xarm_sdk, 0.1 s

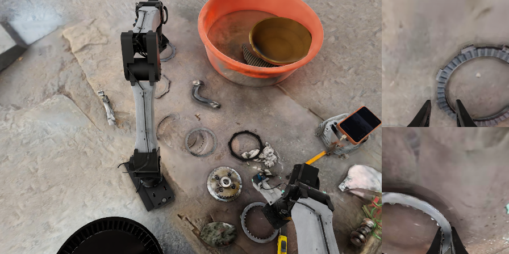R 273 -59 17, 0 -1 -100, 100 0 0, 12. L 246 693 22, -5 20 -98, 98 19 -2, 32. Camera 14 3 793, 22 37 -90, 86 -52 0
right.set_servo_cartesian([273.1, -59.0, 16.9, 179.8, 0.4, 89.9])
right.set_gripper_position(104)
left.set_servo_cartesian([245.9, 692.7, 22.3, -179.0, -11.7, 100.7])
left.set_gripper_position(291)

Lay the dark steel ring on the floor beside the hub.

right.set_servo_cartesian([271.0, -60.2, 17.5, 180.4, 0.4, 89.8])
right.set_gripper_position(0)
left.set_servo_cartesian([245.9, 692.7, 22.3, -179.1, -11.6, 100.6])
left.set_gripper_position(294)
